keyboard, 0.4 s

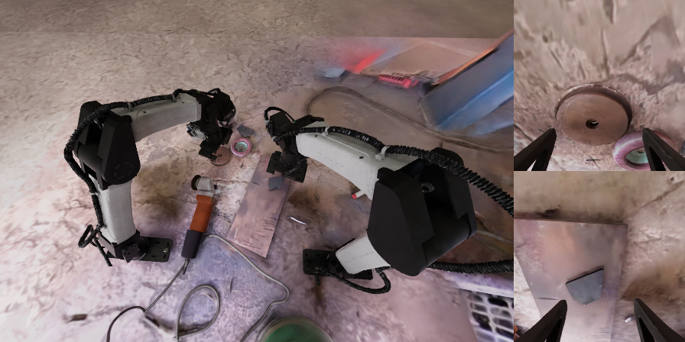R 82 556 237, -2 100 1, 95 2 -32, 72. L -163 595 361, -1 100 -2, 41 2 91, 93. Camera 626, -2 91 41, 100 3 0

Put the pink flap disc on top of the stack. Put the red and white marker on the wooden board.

R> d47 r1 s4 i1 e6 l1 x11 L> d21 r12 s1 k1 q1 x30
